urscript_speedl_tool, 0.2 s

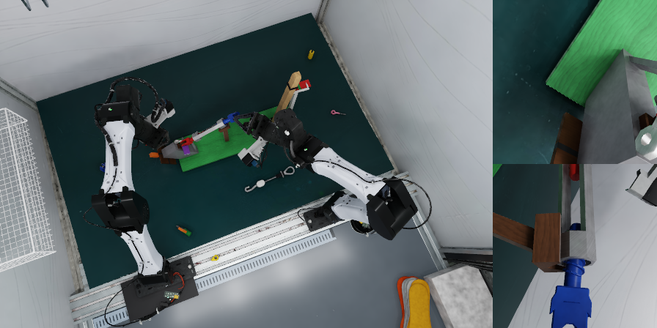R -14 888 357, -82 36 45, -43 -90 -5, 61. L -278 966 331, 27 96 7, 80 -18 -57, 41. Camera 1093, 0 97 25, 100 0 0

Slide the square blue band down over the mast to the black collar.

speedl(in_tool([0.000, 0.000, 0.000, 0.00, 0.00, 0.00]), a=5) # right
rq_move(83) # right
speedl(in_tool([-0.068, -0.081, 0.005, 0.25, -0.04, -0.69]), a=5) # left
rq_move(142) # left
